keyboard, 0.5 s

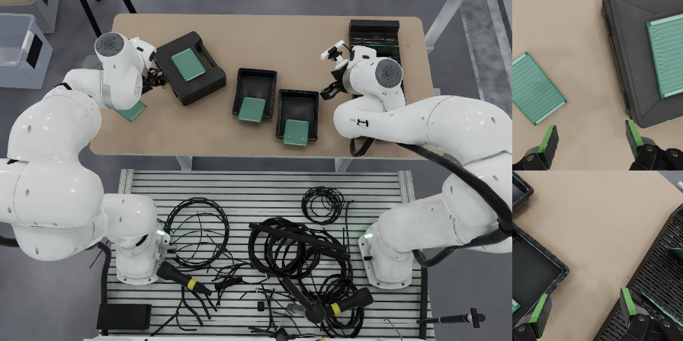R 251 1038 688, -18 85 49, 78 -17 60, 82. L -351 1050 668, 1 97 24, 94 -9 33, 82. Camera 1148, 0 94 35, 100 1 0

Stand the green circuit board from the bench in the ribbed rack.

L> a56 f9 s11 k7 q19 l3
